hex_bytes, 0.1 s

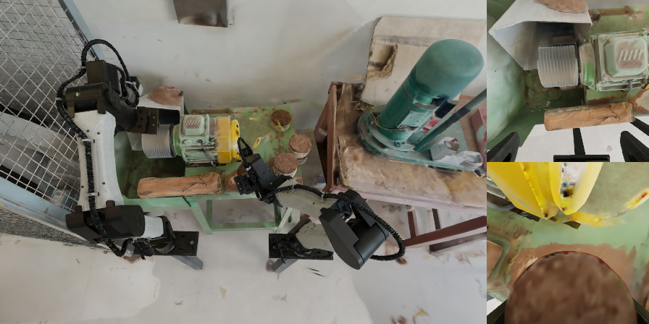R 13 847 399, -29 77 57, 89 0 45, 84. L -301 601 443, 1 91 42, 100 1 -4, 94. Camera 896, -1 88 47, 100 1 0

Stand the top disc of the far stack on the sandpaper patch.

7DE7FF8368008008008CD800800800800800800000
